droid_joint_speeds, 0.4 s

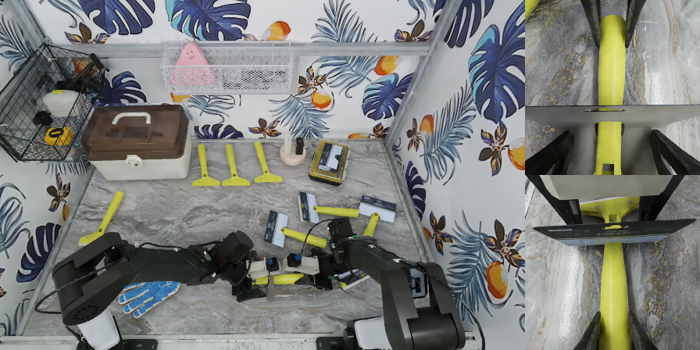R joints 7 79 30 -34 -42 -81, 183 -169 26, 0 67 -74, 100 1 0, 27. L joints -57 102 49 -1 18 24, 179 -63 16, 4 -63 -78, -100 -6 0, 78. Camera -128 -61 883, 62 -1 -78, -1 -100 0

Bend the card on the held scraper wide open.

[0.15, -0.03, -0.02, 0.13, 0.03, 0.20, 1.00, 0.05, -0.03, -0.16, 0.32, 0.18, 0.04, 0.15]
